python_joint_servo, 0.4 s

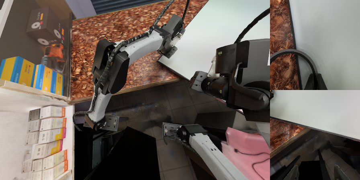R joints 12 56 59 -66 14 25, 224 -228 200, 48 -14 -87, -29 -96 0, 56. L joints -37 133 114 -35 4 4, 466 -133 90, 42 -40 -81, -68 -73 1, 8. Camera 53 1 559, 29 9 -95, 13 -99 -6
right.servo_j([0.216, 0.970, 1.024, -1.152, 0.245, 0.443])
right.gripper.move(0.056)
left.servo_j([-0.650, 2.329, 1.993, -0.615, 0.065, 0.072])
left.gripper.move(0.008)

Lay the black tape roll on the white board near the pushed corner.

right.gripper.move(0.057)
left.servo_j([-0.808, 2.371, 2.113, -0.692, 0.006, 0.003])
left.gripper.move(0.002)
